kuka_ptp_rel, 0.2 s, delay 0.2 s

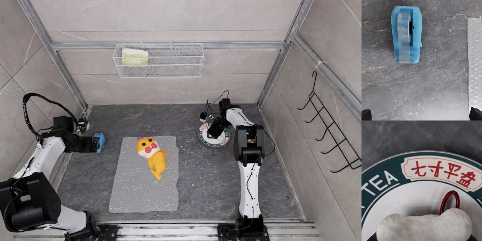R joints 3 137 111 -53 -17 -54, 506 -235 25, 17 32 -93, 84 -54 -3, 69. L joints 16 85 64 -45 7 14, 342 382 140, 42 0 -91, 1 -100 1, 92. Camera -125 -56 881, 65 0 -76, 0 -100 0

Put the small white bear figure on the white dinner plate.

R: GRIP(94.1)
L: GRIP(93.1)
